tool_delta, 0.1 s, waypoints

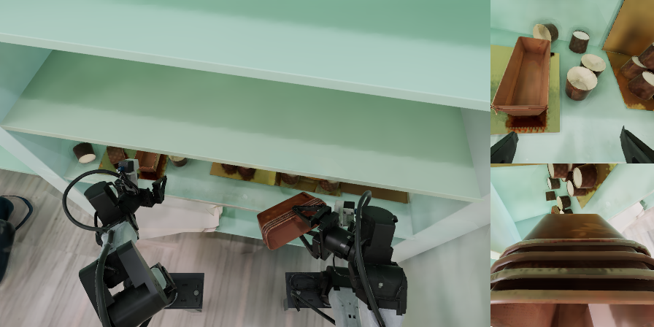R 139 690 223, -68 46 57, 21 87 -45, 73. L -276 817 394, 27 41 87, 96 -21 -20, 91. Camera 917, 1 88 48, 100 -2 0

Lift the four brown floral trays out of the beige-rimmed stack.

R464464485514487484497 L507550479481502487501
